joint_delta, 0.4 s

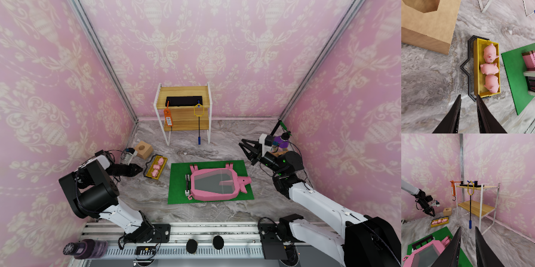R joints 14 66 26 49 -38 6, 308 -125 291, 61 78 12, 79 -62 -1, 25. L joints 39 102 59 -47 36 49, 291 416 54, 37 -45 -81, -26 -89 38, 27. Camera -51 64 797, 63 0 -77, 0 -100 0

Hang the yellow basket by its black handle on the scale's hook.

R500500500500500500501 L468516463577489459499
